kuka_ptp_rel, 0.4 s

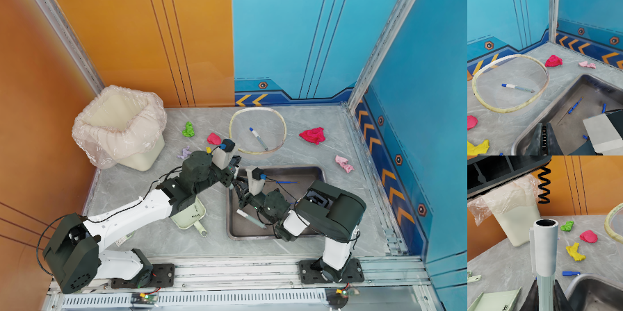R joints 49 105 20 84 6 18, 282 -3 140, 73 69 -2, 65 -70 -31, 14. L joints -46 79 49 10 1 0, 303 -13 240, 64 -69 -33, -73 -68 0, 5. Camera -120 -8 912, 55 1 -84, -2 -100 -2

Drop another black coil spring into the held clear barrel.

R: GRIP(0.0)
L: PTP_REL {A1 -0.20, A2 0.43, A3 -1.39, A4 1.76, A5 -0.17, A6 -0.06}
L: GRIP(0.0)
